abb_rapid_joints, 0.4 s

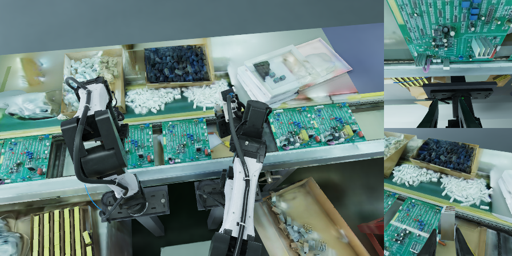R joints -21 29 27 -35 -33 -22, 226 -149 416, 82 26 -51, 30 -95 -1, 21. L joints 12 88 60 -82 -1 13, 166 202 343, -34 -4 -94, 0 -100 4, 23. Camera -202 3 1106, 49 -7 -87, -12 -99 1
T_ROB_R: MoveAbsJ [-21.5,29.3,26.9,-35.2,-32.6,-21.6], vmax, fine, tool0;
T_ROB_R: g_MoveTo 20.8;
T_ROB_L: MoveAbsJ [12.0,88.2,59.9,-82.2,-1.5,12.5], vmax, fine, tool0;
T_ROB_L: g_MoveTo 23.1;

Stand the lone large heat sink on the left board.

T_ROB_R: MoveAbsJ [5.0,39.9,20.0,-9.0,-39.9,-20.4], vmax, fine, tool0;
T_ROB_R: g_MoveTo 10.1;
T_ROB_L: MoveAbsJ [18.7,80.5,71.6,-86.6,17.1,28.2], vmax, fine, tool0;
T_ROB_L: g_MoveTo 34.5;
